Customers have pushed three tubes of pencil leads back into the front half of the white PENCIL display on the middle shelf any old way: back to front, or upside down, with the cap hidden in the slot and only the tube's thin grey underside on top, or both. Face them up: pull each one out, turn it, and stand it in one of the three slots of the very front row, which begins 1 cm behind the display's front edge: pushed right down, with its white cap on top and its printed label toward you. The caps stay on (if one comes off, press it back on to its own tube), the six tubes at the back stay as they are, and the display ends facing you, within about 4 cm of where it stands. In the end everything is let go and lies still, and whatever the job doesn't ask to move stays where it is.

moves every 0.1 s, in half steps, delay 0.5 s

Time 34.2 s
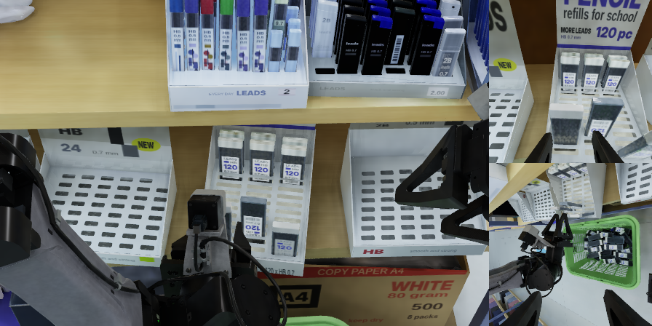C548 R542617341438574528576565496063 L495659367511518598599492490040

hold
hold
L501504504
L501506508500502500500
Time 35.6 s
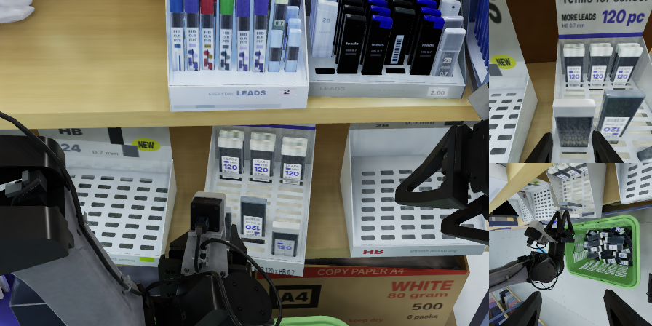C548 R542617341438574528576565496063 L493663370510519598600499490040

L508496503498504498495
L506498503498504498495
L506498503498504498492
L504496503500502498492
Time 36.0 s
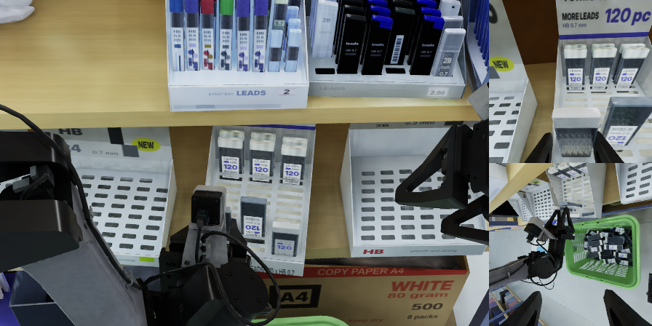C548 R542617341438574528576565496063 L493663373509519598600500490040

L502496502500500498492
L502496502500500498492
L502496502500500498495
L502496502500500498495
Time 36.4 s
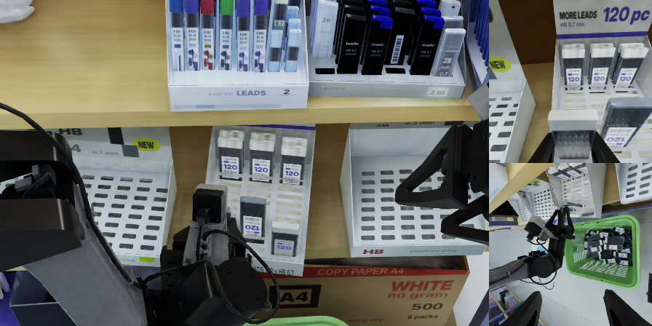C548 R542617341438574528576565496063 L494664373511520597599500489034

L500496500500500498506
hold
hold
hold
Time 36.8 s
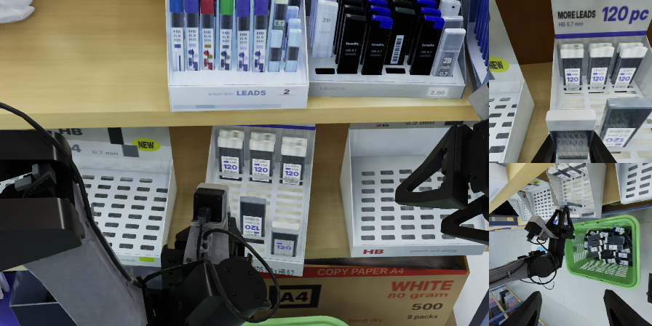C548 R542617341438574528576565496063 L494664373511520597599500489032

hold
L500490500
L500482500
L500476500
L500474500
L498476500
L498478500
L498478500
L500478500
